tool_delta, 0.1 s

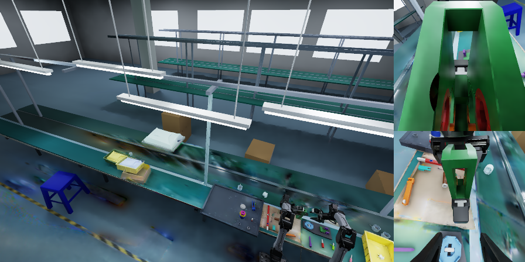R 1051 1564 1002, -67 59 45, 34 -29 89, 52. L 970 1589 1040, 90 40 -19, -33 30 -89, 27. Camera 1754, 0 54 84, 100 0 0

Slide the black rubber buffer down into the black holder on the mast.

R525473481500486512494 L500500500500500500473
